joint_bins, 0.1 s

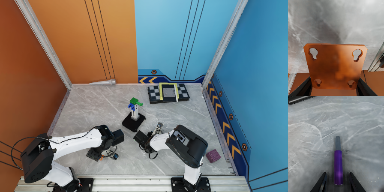R joints 52 104 42 -15 49 73, 281 -156 16, 69 -35 -64, -45 -89 0, 37. L joints -53 89 54 -75 -26 51, 162 210 89, 17 50 -85, -95 32 0, 70. Camera -126 -66 896, 64 0 -77, 0 -100 0

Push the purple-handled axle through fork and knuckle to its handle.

128 127 128 128 128 128 104 128 128 128 128 128 128 158
